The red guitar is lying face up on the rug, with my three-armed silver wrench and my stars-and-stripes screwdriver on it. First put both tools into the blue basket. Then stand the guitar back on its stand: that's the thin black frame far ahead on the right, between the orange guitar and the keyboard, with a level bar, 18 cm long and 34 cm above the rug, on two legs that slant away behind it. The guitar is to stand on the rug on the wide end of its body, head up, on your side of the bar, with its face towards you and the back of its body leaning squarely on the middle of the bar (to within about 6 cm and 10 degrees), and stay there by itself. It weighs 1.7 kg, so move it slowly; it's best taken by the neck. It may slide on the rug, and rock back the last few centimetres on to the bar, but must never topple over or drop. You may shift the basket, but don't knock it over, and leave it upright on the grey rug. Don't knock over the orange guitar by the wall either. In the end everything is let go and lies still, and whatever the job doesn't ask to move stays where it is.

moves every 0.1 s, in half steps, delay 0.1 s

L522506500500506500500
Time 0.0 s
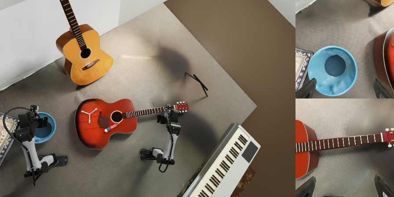C569 R604840327496587549600500509092 L385839311498586551600499506092

L546512500498512500500
L567520495498516500500
L573520494498516500500
L573518490500514502494
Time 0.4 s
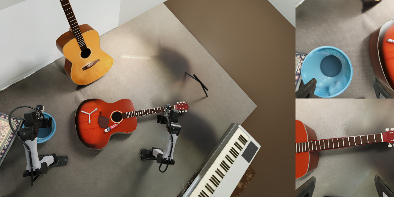C569 R604840327496587549600500509092 L395842312504588548600498495092

L573518492502512502494
L571520492500512502494
L569520491500512500500
L569520493500512500500
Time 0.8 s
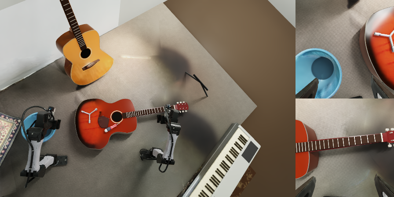C569 R604840327496587549600500509092 L409846311509588546598499482084

L571520494500512500500
L571520494500512502495
L571522496500512502495
L570526498498512502495
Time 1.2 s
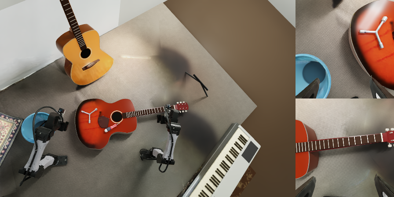C569 R604840327496587549600500509092 L423849310515588545596499471079

L570532500496512504500
L572534500496512504500
L572532500496512504500
L572532500496512504495
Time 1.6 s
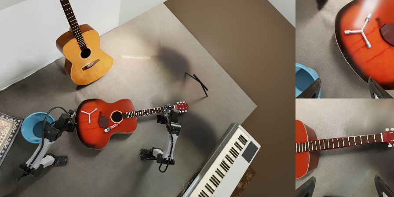C569 R604840327496587549600500509092 L436853309519589541592499460077

L572530500498514504495
L574528500498514502495
L574526500498516502500
L576524500498516502500
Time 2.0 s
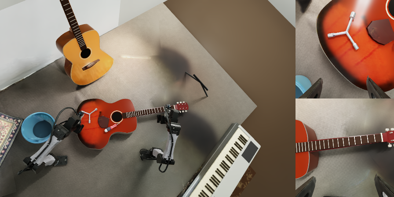C569 R604840327496587549600500509092 L449858308521591536587499450070

L578520502500516502500
L582512505502516500495
L582510505504516498495
L582510505504516498500
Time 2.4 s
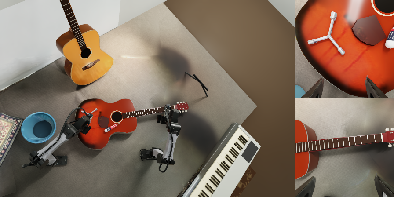C569 R604840327496587549600500509092 L462863308523592531581499441065

L582512505502518498500
L584512505502518500495
L586512503502520500495
L588512501502522498500
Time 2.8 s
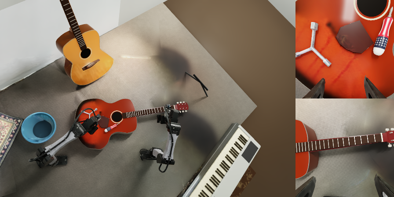C569 R604840327496587549600500509092 L475867307525593528575500433061

L588512501502522498500
L588512499500522498495
L588514499500524498495
L562508497500518498500
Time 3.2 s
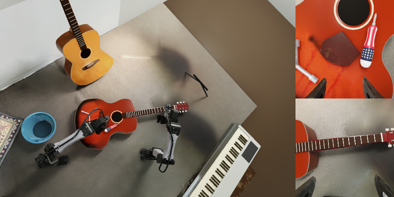C569 R604840327496587549600500509092 L488871308527593525567501426056

L555508494500516498500
L552504496500516498500
L555506494500516498500
L543508493498514500500
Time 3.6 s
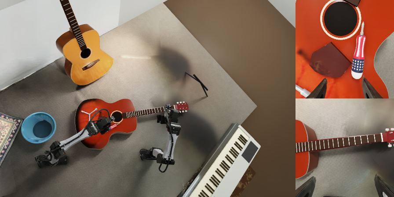C569 R604840327496587549600500509092 L496872308529593524562501422056

L535506493498512500500
L533502495498510500500
L531502494500510498500
L531504494500510498500
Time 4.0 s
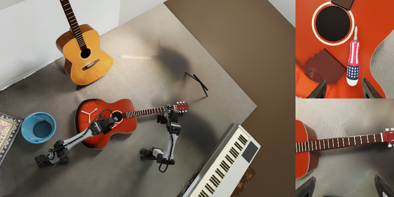C569 R604840327496587549600500509092 L500874308528593522559501419056

L529506494500510500500
L531504494500508498500
L529506494498508500500
L521502494498506500500
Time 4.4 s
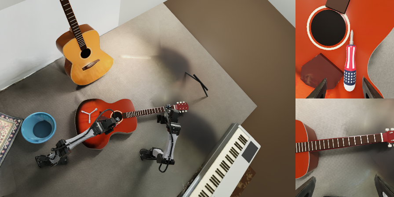C569 R604840327496587549600500509092 L503875308529593521557501418056

L516500495498506498500
L512500495
L510498495
L510498495
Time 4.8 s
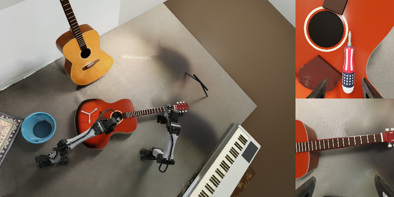C569 R604840327496587549600500509092 L504875308529594520556501417056

L510498495
L510498497
L506502496
L502502498
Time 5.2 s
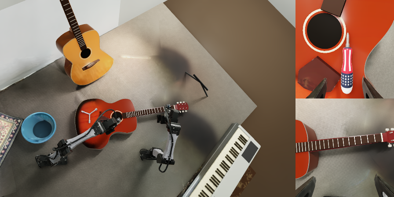C569 R604840327496587549600500509092 L505875307530593519555500416056

hold
hold
L506518502
L514534505
L510534503
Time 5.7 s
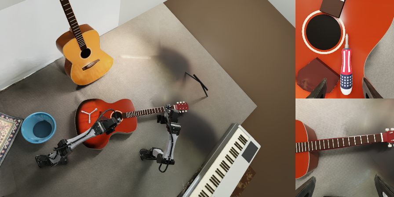C569 R604840327496587549600500509092 L507875308532592521554500416056

L502544498498500506500
L502544500
L502542500
L500542500498500506500
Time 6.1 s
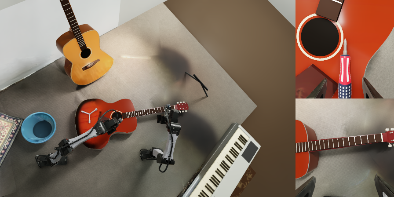C569 R604840327496587549600500509092 L509879309532592520554500416056

L496532500
L496530500
L498530500
L498532500
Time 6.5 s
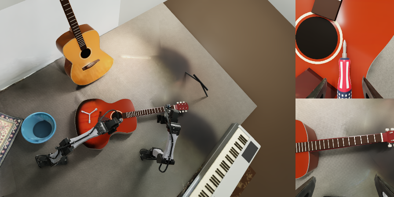C569 R604840327496587549600500509092 L510882309532593520554500416056

L498536498
L496532498
L494526498
L492520497
